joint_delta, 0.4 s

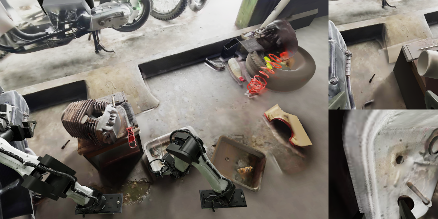R joints 52 139 37 33 12 -61, 218 -63 -292, 38 16 -91, 86 31 41, 37. L joints 65 91 94 -61 48 48, 269 566 189, 83 0 -56, 2 -100 3, 94. Camera -143 -3 865, 56 -3 -83, -4 -100 0

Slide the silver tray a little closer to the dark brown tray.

R488527510516475480463
